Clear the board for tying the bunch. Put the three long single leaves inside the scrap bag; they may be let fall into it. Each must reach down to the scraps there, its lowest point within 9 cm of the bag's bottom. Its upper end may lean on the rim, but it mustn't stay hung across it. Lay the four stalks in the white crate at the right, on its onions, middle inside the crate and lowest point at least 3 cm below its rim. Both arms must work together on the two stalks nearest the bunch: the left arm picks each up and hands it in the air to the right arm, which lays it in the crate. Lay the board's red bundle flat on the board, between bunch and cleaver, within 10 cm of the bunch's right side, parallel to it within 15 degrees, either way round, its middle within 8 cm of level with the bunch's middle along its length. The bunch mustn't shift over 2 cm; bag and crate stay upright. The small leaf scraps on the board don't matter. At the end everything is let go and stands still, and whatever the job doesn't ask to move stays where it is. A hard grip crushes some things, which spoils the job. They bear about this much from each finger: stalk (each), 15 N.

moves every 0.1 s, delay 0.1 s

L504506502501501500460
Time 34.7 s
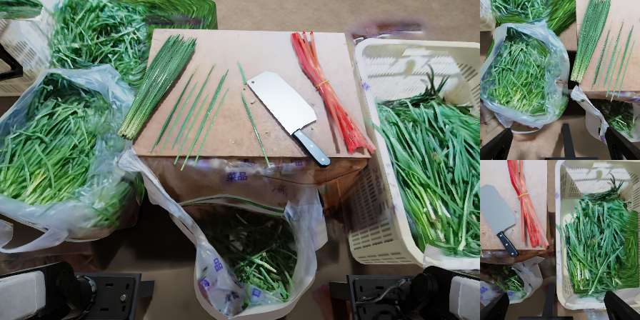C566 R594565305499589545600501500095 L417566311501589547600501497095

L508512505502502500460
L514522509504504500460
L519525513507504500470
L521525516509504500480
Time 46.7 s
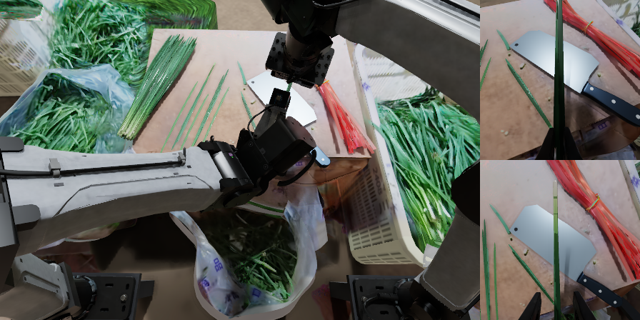C566 R530602341509592538593506465033 L520620317527564572593501464011

hold
hold
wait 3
R500506504498500500500
R500512507497500499500
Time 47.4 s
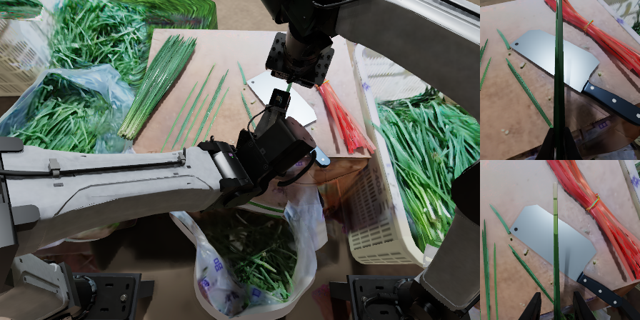C566 R530602341509592538593506465033 L520620316527564572593502464011

R501517508496500498500
R502519505496500498500
R504515503496500498500
R504510504
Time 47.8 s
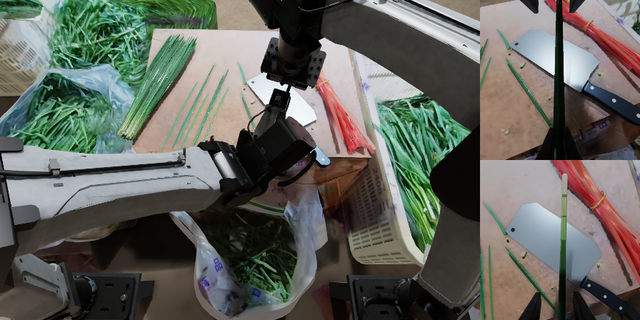C566 R529607343511593535593503465033 L520620316527564572593502464011

R505508504
R505508504498500499500
R504509504
R503511504497499499500
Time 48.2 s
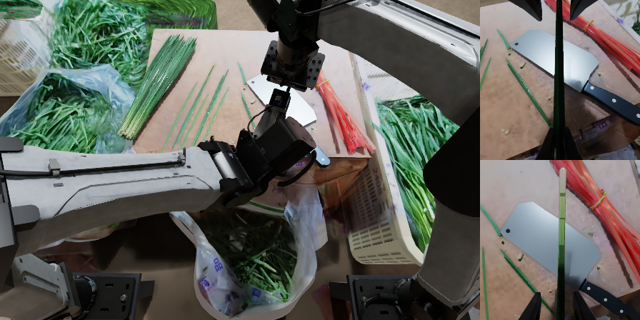C566 R529610344512594533593501464033 L520620316527564572593502464011

R503509504
R503504503
R503501502
R503500501
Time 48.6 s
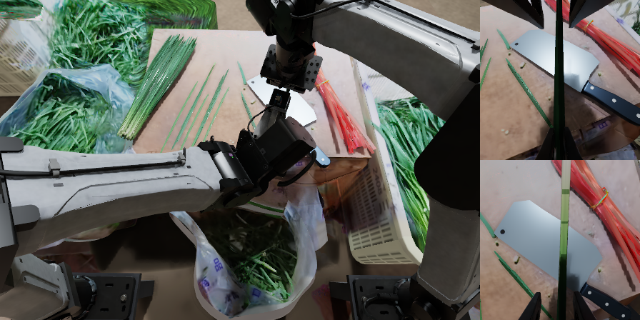C566 R530613344513594532593499464033 L520620316527564572593502464011

R502500501
R502500501
R502500501
R501500501500500500475
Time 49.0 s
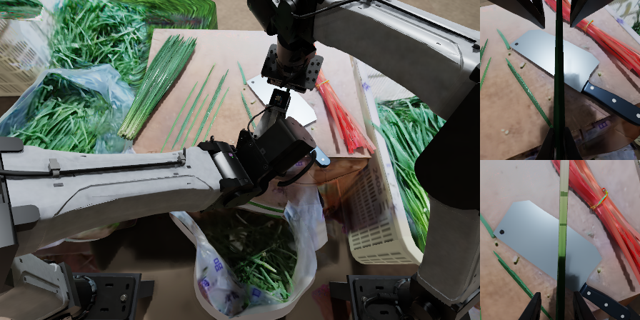C566 R530613345513594531593499464033 L520620316527564572593502464011

R500500500500500500475
R500499500500500500489
hold
hold
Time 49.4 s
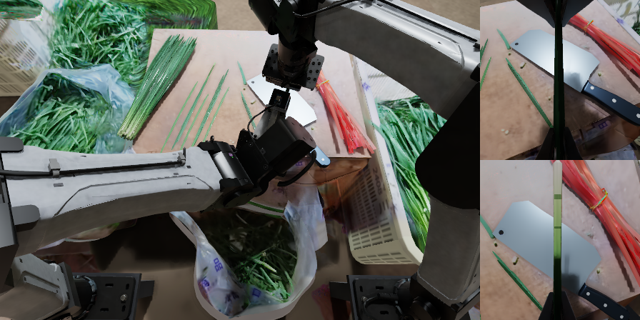C566 R530613345513594531593499464008 L520620316527564572593501464011

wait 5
L500500500500501500516
L500500500500501500516
L500500500500500500509
R500502499
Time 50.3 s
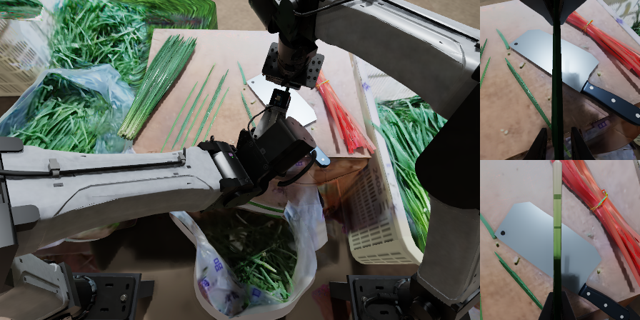C566 R530612345512594531593500464008 L520620316527564572593501464026

R500502499
R500502499
R500502499 L497493495
R500502499 L495486489
R500502499 L492478482
R501502499 L489475477
R509501498498499500500 L484485484
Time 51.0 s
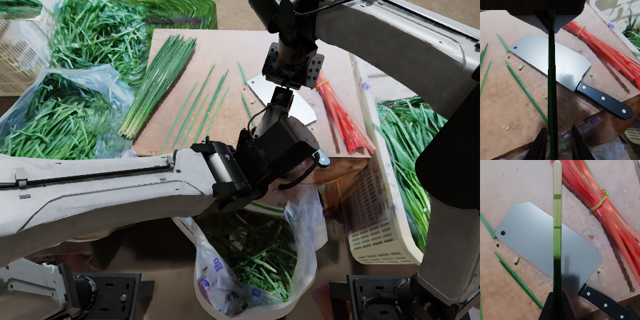C566 R530612345512594531593500464008 L521614313530563572592499462026

R516501496 L479498493499497504500
R529501493496497500500 L473508501498497506500
R538496491496495501500 L469511503497497507500
R541484493498494503500 L468507506497497505500
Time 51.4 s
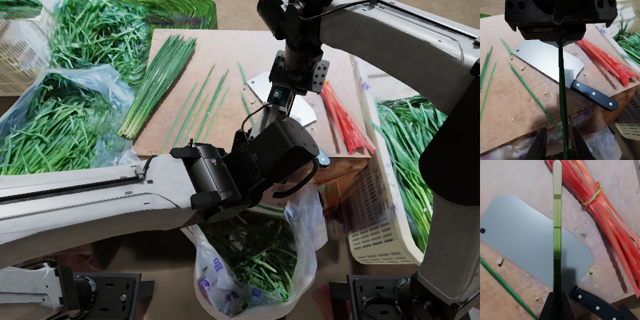C566 R536617343514596525594495465008 L518609310531563571592498462026

R540477495501493504500 L471503505497498504500
R538479496501491504500 L473504504497499504500
R537485495499491503500 L473508504496500504500
R537490496498490502500 L473511505496500505500
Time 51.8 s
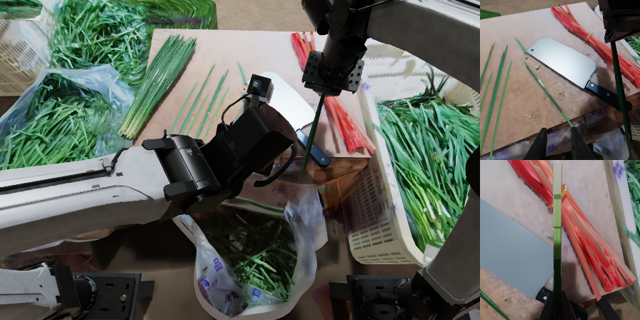C566 R551615341512597521595495468008 L511607312529564572593498464026

R538493496498490502500 L473513505496500505500
R539493495498490502500 L475512505496501504500
R539492496498490503500 L476513505496501504500
R538492497499490503500 L477512506496501503500
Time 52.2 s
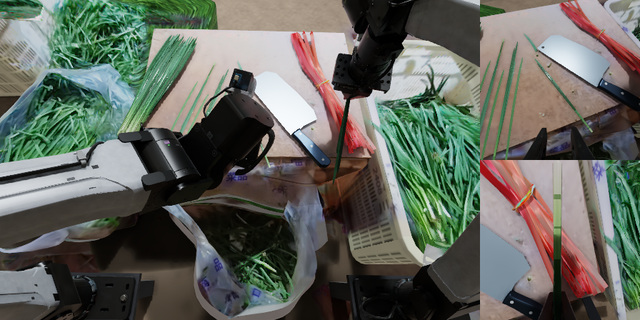C566 R565616340510598515596494473008 L504608315527566571594499466026

R537493497498490502500 L478512506496501503500
R537494495498490502500 L478513506496501503500
R537495496498490502500 L479513507496501503500
R538497496497490502500 L479513507497501502500
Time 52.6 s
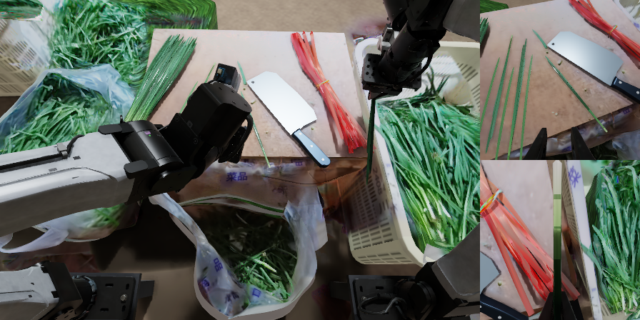C566 R579617340508599512598495478008 L497610318525568569594499466026

R538499496496490502500 L480513507497501502500
R538500497495489501500 L480512507497501501500
R537502499495489501500 L482510509
R537505499495490502500 L482510509498502501500
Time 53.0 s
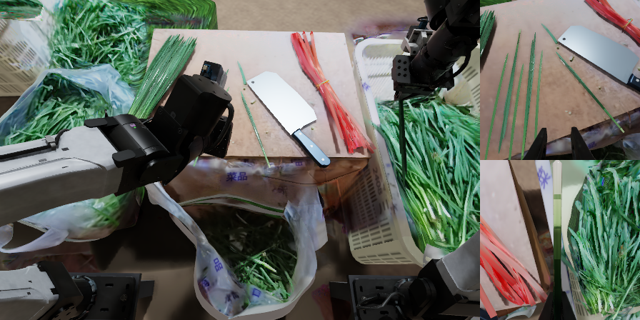C566 R594617340507599508599495484008 L491612321524570567594500467026

R537505498494490502500 L483510509
R538505498494490502500 L483511509498502501500
R538504498494490502500 L483511508
R537505497495491502500 L483512508497501500500
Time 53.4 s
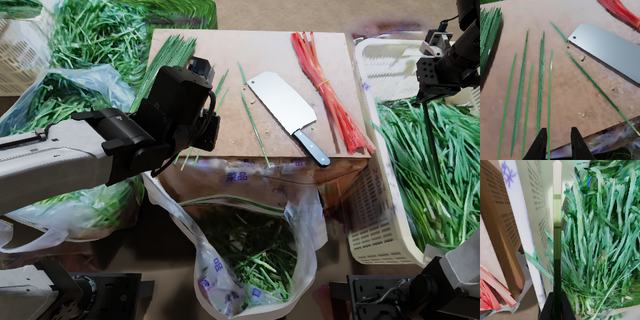C566 R608619340506600503599494490008 L485614324523572566594500467026

R537505496495491502500 L483512508497501500500
R536507496496493502500 L484512509
R536509497498494502500 L484514509497502501500
R534514497498495502500 L484516508497502501500
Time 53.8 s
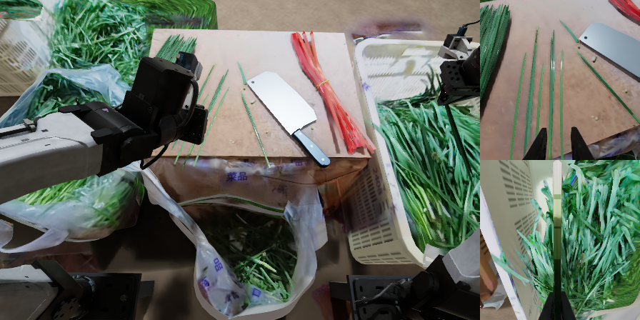C566 R622622340505600500600495495008 L480615328523572565595499468026

R533518498499496502500 L484518508497502502500
R530524500500496502500 L484521508496502502500
R527529502501497501500 L484524507495502502500
R521533504502497501500 L484526507495502502500
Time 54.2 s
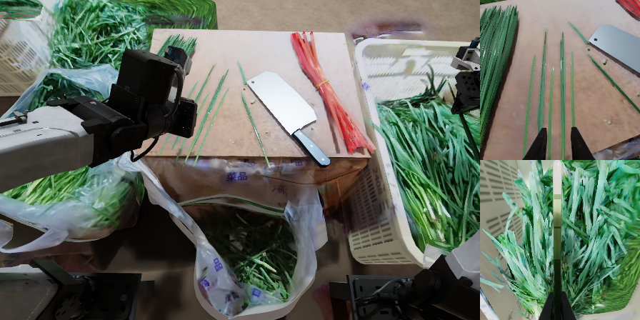C566 R634629338504600497600496496008 L475616331523573565595499468026

R516537505502497501500 L485526507494502502500
R510542504502497501500 L487528507494502503500
R505546502501497501500 L488529507493502503500
R503545502499498502500 L493527506494502503500
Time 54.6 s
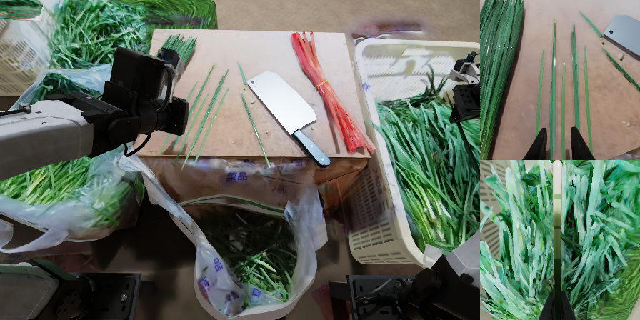C566 R639640338504600497600495497008 L469621334521576562595499469026

R502539503499499503500 L497523507495501502500
R502532503498499503500 L501518507496501501500
R502518504 L501512507
R503511506 L501511506
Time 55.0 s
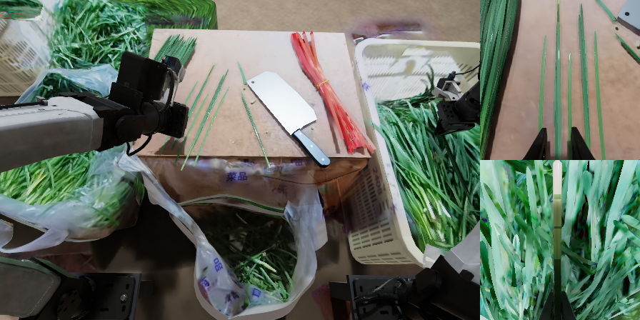C566 R639653337502600493600498498008 L468627335519580557595500468026

R502508505501499501500 L500512505498501500500
R502510504 L500513506
R502513503 L499513505497500501500
R501512501500500502500 L499512505
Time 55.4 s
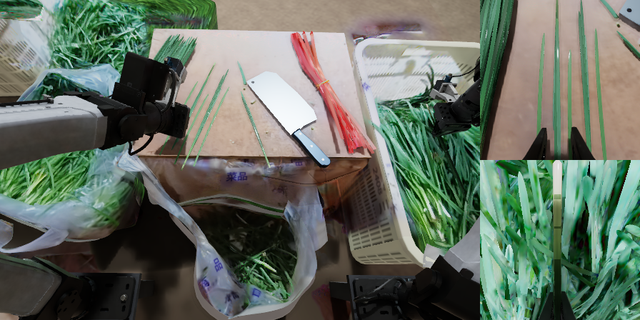C566 R640656338502600493600498498008 L468629335519580556595500467026

R501510502500500502500 L500511505
R501509502 L499512504
R501508502500499502500 L499512504497500501500
R500506502 L500511504
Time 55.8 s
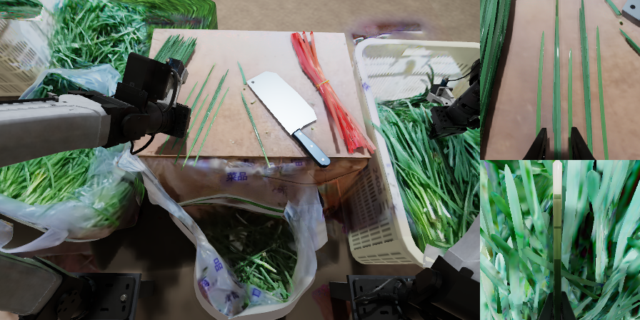C566 R640659338501600491600499498008 L469630336519581556595500467026

R500504502 L500509504
L499510502
L498510501
L498510501
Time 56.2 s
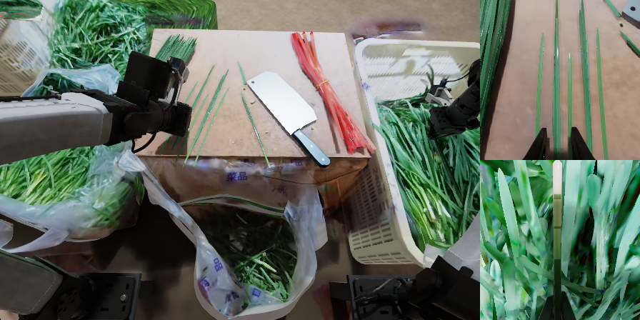C566 R641660339501600492600499498008 L469630336519581556595500467026

R498501499 L498508500
R498501498 L499504501
R498501498
R498501498
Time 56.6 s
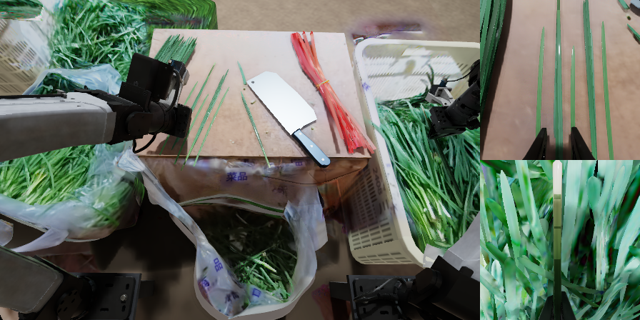C566 R641660339500600492600500499008 L468632337518582554595500468026

hold
hold
hold
R500500499500500500525 L499506499499500500500
R500500499500500500525 L498512499497500501500
